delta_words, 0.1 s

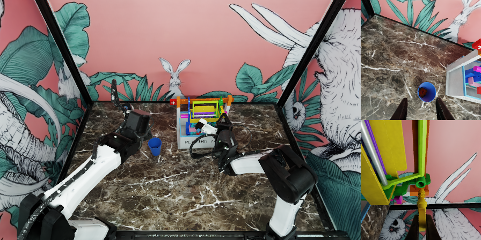R 201 672 587, 19 -5 98, 0 -100 -5, 7. L -153 642 493, -8 62 78, 94 -21 26, 35. Camera 887, 1 76 64, 100 -1 0

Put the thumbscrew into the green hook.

R right 1 down 1 away 2 tipaway 0 close 7 L right 0 tipaway 0 open 1
